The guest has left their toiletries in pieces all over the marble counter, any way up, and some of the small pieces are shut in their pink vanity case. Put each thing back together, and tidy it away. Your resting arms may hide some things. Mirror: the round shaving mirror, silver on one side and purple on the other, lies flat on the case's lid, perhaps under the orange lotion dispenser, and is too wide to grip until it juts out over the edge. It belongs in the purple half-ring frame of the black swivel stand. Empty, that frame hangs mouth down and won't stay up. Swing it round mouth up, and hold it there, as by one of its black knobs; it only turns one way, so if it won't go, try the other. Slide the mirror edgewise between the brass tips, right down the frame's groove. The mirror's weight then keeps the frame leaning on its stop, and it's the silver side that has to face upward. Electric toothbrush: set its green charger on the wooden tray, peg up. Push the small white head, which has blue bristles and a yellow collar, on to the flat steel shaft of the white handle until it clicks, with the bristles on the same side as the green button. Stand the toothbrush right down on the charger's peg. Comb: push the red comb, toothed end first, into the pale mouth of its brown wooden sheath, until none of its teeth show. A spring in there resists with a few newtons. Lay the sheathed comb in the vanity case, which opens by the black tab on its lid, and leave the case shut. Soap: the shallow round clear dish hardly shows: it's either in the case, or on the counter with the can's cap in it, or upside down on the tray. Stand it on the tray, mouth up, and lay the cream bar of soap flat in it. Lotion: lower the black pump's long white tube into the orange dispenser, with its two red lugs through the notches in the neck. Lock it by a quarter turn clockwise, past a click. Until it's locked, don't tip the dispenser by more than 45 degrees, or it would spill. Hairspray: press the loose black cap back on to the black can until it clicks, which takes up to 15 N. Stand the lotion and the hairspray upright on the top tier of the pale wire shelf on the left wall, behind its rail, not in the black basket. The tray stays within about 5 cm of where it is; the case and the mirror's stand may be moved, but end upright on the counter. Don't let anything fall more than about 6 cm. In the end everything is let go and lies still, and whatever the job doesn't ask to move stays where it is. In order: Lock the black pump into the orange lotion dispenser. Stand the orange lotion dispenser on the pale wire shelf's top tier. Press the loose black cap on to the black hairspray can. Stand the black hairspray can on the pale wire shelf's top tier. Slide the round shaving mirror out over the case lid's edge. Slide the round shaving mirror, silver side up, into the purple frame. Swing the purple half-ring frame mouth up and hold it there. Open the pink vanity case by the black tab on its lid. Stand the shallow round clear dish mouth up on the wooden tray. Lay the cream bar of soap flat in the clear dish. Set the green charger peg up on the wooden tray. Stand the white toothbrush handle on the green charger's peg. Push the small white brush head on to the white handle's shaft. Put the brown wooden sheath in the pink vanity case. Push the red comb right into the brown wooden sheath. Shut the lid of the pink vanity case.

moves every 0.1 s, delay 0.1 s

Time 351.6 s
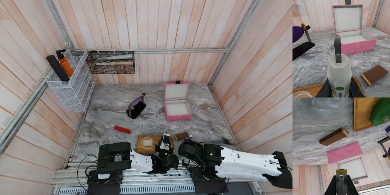C551 R560692320494569572405475517016 L529693328518518597598501481026

R505495500504494490490
R506495501504495491490
R508496501504497492490
R509496501503498493490
R509496501503499494490
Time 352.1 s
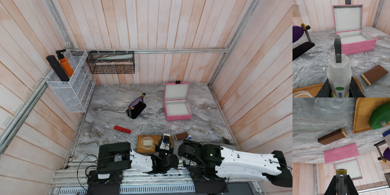C551 R559692320493569572403479510016 L529693328518518597598501481026

R509496502503500494490
R509496502503500494490
R509497501503500494490
R510497501503500494490
R510497501503500494490
R510497501503500494490
R510497501503500494490
R510497501503500494490
R508497501503500495490
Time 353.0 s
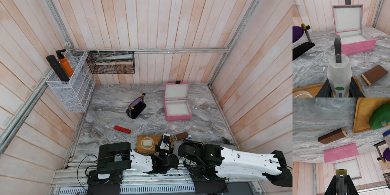C551 R560691320493569572402481509016 L529693328518518597598501481026

R506498501502500497490
R504499501
R503499501
R502499501
R502500501
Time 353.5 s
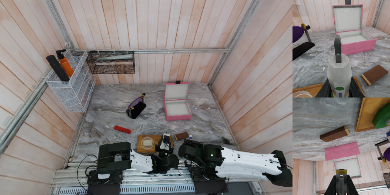C551 R561691320495568573402483509016 L529693328518518597598501481026

R502500501
R502500501
R502500501
R502500501
R502500501
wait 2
L500503500
L500506500
L500508499
L500511499501500500490
L500511499
L498512499
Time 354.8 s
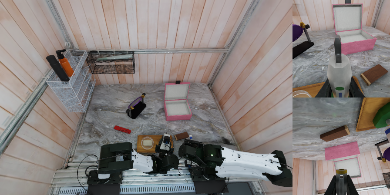C551 R561690320495568573402483508016 L530695328518518597598500481026

L497509499
L496507500
L495505500
L495505500
L495506500
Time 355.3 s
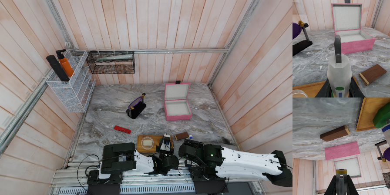C551 R561690320495568573402483508016 L531696328519517597598498481026

L494506500501500503490
L494506500501500503490
L494506500501500503490
L495506500501500503490
L495506500
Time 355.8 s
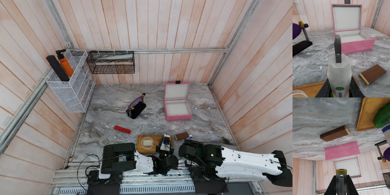C551 R561690320495568573402483508016 L530696328519516597598498481026

L495507500500500503490
L495507500500500503490
L495507500500500503490
L495507500500500503490
L495507500500500503490
L495507500500500503490
L495507500500500503490
L495506500
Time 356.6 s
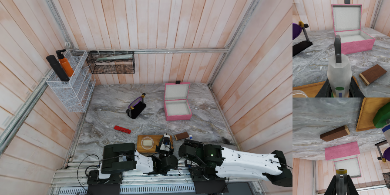C551 R561690320495568573402483508016 L530696328519516597598499481026

L497503500
hold
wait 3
L499500501
hold
hold
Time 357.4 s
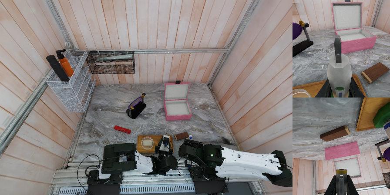C551 R561690320495568573402483508016 L529697328519517597598501481026

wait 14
L500502500
L500504500
L500503500
L501503500
L501503500
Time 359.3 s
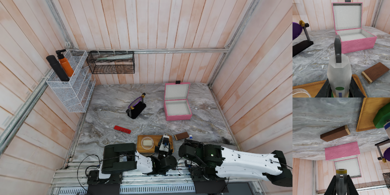C551 R561691320495568573402483508016 L529697327519516597598500480026

L501503500
L501503500
L501503500
L501504500
L501506500
L501505500
L500504500
hold
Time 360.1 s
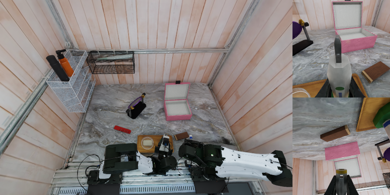C551 R561691320495568573402483508016 L529699327519516597598501480026

hold
L500504500
L500507500
L501510500
L501508500
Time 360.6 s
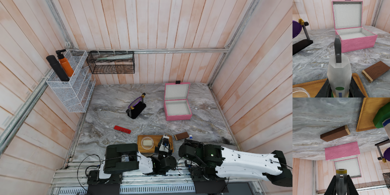C551 R561691320495568573402483508016 L529700327519516597598500481026

L501506500
L501506499
L500506499
L500506499
L500506500
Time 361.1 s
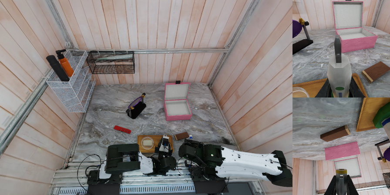C551 R561691320495568573402484508016 L529700328519515597598499481026

L500506500
L500506499
L501506499
L501506499
L500506500
L500506499
L500506499
L501506499
L500506500
L500506500
L500506499
L501506499
L500504499
L500501499500500500490
L500501499500500500522
L500501499500500500522
L500501500500500500519
hold
L499502500
L499502500
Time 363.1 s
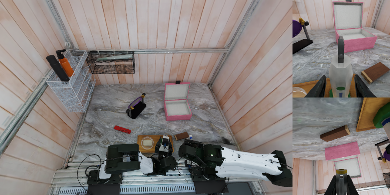C551 R561691320495568573402484508016 L529700328519515597598498481046

L497491490
L495480481
L494479481
L492470478498501498500
L488470477496501497500
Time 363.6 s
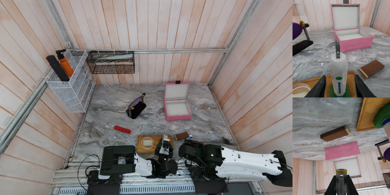C551 R561691320495568573402484508016 L529696323521516597598499479046

L489477483496500498500
L487481483492505495500
L483488486489508493500
L478494487485513491500
L477500487482517490500
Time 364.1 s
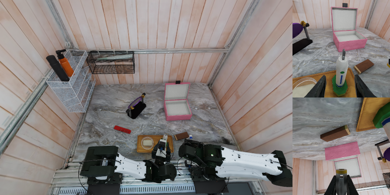C551 R561691320495568573402484508016 L524687316528521594596490474046

L479508490480519491500
L481513493479520492500
R488491502501501498490 L485514496480518494500
R476483504501503496490 L488514497482517496500
R466474507501504495490 L491514495483517497500
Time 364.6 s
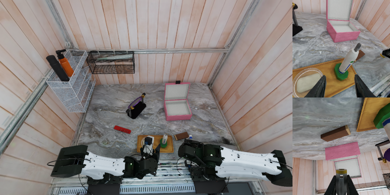C551 R560690320497568573401486509016 L514688315548535581587471460046

R471476506502504499490 L495512493487514499500
R474476505502504499490 L494511493487514500500
R474474504502504498490 L494511494487515500500
R467470505502504496490 L489511496486515500500
R475477504502503497490 L492509494489513500500
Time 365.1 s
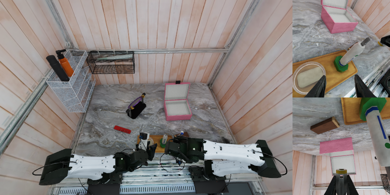C551 R547682323505568573401493513016 L509691316559544568581461456046

R479477503502503497490 L497508490490513501500
R481478503502503495490 L499507490491512502500
R477477503502502495490 L497506492492510502500
R479480502502502495490 L497502493493509501500
R488485501502502495490 L499500493495507500500
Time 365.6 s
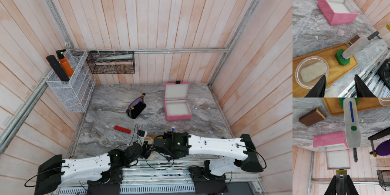C551 R535674325509566574402495517016 L506694316564552557577456453046

R490490500502501495490 L499499494494507499500
R491495500502501496490 L499498495494507499500
R491497500502501496490 L498496496495506498500
R493497500502501497490 L501495495496506498500
R496499499 L502494494497506498500
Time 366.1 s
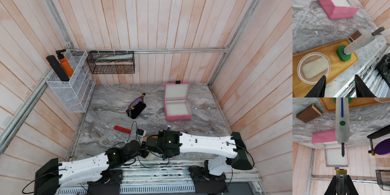C551 R530672326514565575402499519016 L504695315566556550575454452046

R499501498 L502495495498505498500
R499504498 L502493497499504498500
R499507498 L502492497499503498500
R500508498 L502493498499503498500
R499506498 L502492498499503498500
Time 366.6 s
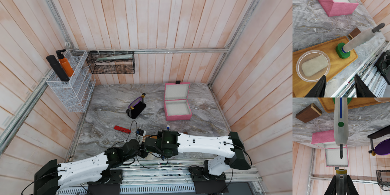C551 R530673327515564575402499520016 L504696314567557547574453452046

R498504498 L503491499500502497500
R498502498 L503490498500502497500
R499502498 L504490499500502497500
R499502498 L504490498500502497500
R499502498 L504490499500502497500
R499502498 L504490499500502497500
R499502498 L504490499500502497500
R499502498 L504490499500502497500
R499501498 L504490499500502497500
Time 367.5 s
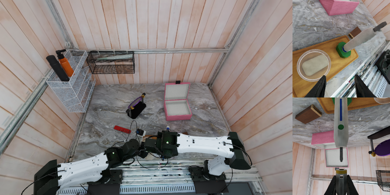C551 R530674326514564576402499519016 L503696314567558546574453452046

L503490499500501497500
L503490500501501497500
L503490500501501497500
L503490500
L503491500
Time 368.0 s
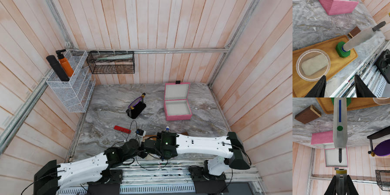C551 R529674326514563576402499519016 L503696314568558546573453451046

L503491500
L503491500
L503491500
L503491500
L503492500
L503493501
L502494501
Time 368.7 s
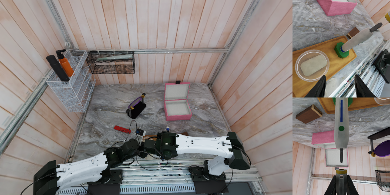C551 R529674326515563576402500519016 L504695314569557546573452451046

L502495501
L502496501
L501496501
L501496501
L501496501
L502496500
L502497500
L501497500
L501498500
